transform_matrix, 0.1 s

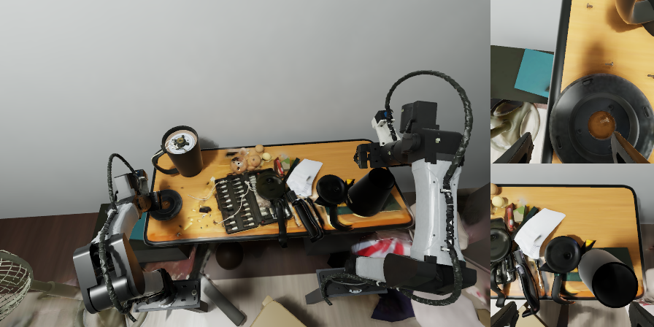R 280 -345 311, 48 1 -88, 1 -100 -1, 93. L 315 378 62, 50 6 -86, 11 -99 0, 69. Camera -103 29 923, 54 -1 -84, -7 -100 -3
right matrix: 0.876 0.013 0.481 0.280 0.009 -1.000 0.011 -0.345 0.482 -0.005 -0.876 0.311; gripper: 0.093
left matrix: 0.857 0.112 0.503 0.315 0.095 -0.994 0.061 0.378 0.507 -0.005 -0.862 0.062; gripper: 0.069

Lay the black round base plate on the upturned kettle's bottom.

right matrix: 0.876 0.013 0.482 0.280 0.009 -1.000 0.011 -0.345 0.482 -0.005 -0.876 0.311
left matrix: 0.852 0.121 0.509 0.317 0.104 -0.993 0.062 0.380 0.513 0.000 -0.858 0.062; gripper: 0.068
